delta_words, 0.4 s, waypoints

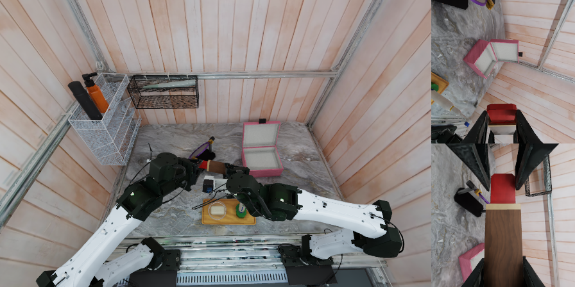R 34 565 339, -38 41 83, 11 -87 48, 39. L -62 564 358, 55 46 70, 11 -87 48, 31. Camera 895, -1 78 63, 100 1 0

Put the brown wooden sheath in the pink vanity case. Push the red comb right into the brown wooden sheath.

R near 1 tipaway 0 close 39 L left 1 up 1 near 2 tipaway 0 open 19
